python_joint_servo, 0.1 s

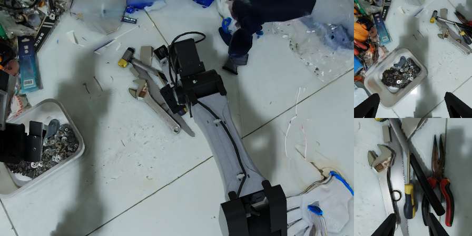R joints 25 125 109 -54 -5 -15, 450 -1 88, 26 22 -94, 65 -76 0, 45. L joints 12 77 98 -83 6 12, 280 273 299, 46 0 -89, -2 -100 -1, 92. Camera 188 -31 887, 24 3 -97, 12 -99 0
right.servo_j([0.439, 2.184, 1.904, -0.948, -0.084, -0.265])
right.gripper.move(0.045)
left.servo_j([0.208, 1.343, 1.715, -1.457, 0.107, 0.204])
left.gripper.move(0.092)

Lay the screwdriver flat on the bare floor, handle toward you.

right.servo_j([0.451, 2.203, 1.803, -0.779, -0.075, -0.246])
right.gripper.move(0.039)
